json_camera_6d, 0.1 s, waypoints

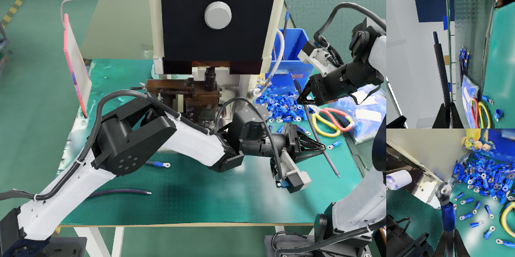R 265 -69 787, -46 28 84, 83 -20 52, 7. L 292 47 755, 100 9 2, -7 63 77, 5. Camera 708, 2 -67 -74
{"right": {"position": [0.265, -0.069, 0.787], "rotation": [-0.316, -0.939, 0.135, 0.829, -0.205, 0.520], "gripper": 0.007}, "left": {"position": [0.292, 0.047, 0.755], "rotation": [-0.054, 0.769, -0.636, -0.073, 0.633, 0.771], "gripper": 0.005}}

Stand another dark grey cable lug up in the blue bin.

{"right": {"position": [0.265, -0.069, 0.787], "rotation": [-0.311, -0.939, 0.147, 0.829, -0.192, 0.525], "gripper": 0.000}, "left": {"position": [0.293, 0.044, 0.753], "rotation": [-0.055, 0.784, -0.619, -0.062, 0.616, 0.786], "gripper": 0.034}}
